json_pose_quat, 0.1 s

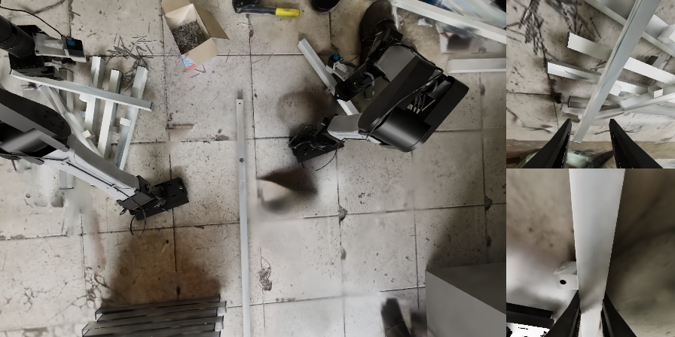R 127 -435 20, -1 0 -100, 30 -95 0, 25. L 422 381 134, -1 8 -100, -98 19 3, 52. Camera -2 5 708, -3 -7 -100, -33 -94 8
{"right": {"position": [0.127, -0.435, 0.020], "rotation": [0.000, -0.988, -0.153, 0.006], "gripper": 0.025}, "left": {"position": [0.422, 0.381, 0.134], "rotation": [0.022, -0.635, 0.772, 0.035], "gripper": 0.052}}

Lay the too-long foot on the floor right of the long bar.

{"right": {"position": [0.126, -0.431, 0.017], "rotation": [0.004, -0.988, -0.152, 0.004], "gripper": 0.000}, "left": {"position": [0.411, 0.394, 0.127], "rotation": [0.014, -0.602, 0.796, 0.064]}}
